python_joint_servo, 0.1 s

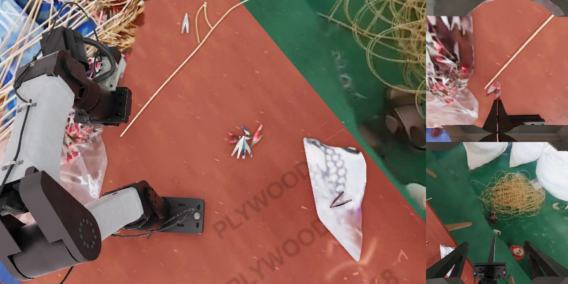R joints -14 76 99 -83 -7 -11, 276 -357 327, 51 -1 -86, -1 -100 0, 92. L joints 19 76 48 -62 0 20, 190 373 77, -1 -1 -100, -2 -100 1, 3. Camera 2 -4 844, 17 23 -96, 5 -97 -23
right.servo_j([-0.240, 1.332, 1.729, -1.446, -0.114, -0.198])
right.gripper.move(0.092)
left.servo_j([0.331, 1.332, 0.833, -1.080, 0.004, 0.345])
left.gripper.move(0.003)

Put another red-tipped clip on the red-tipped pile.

left.servo_j([0.710, 1.467, 0.917, -1.058, -0.002, 0.932])
left.gripper.move(0.000)
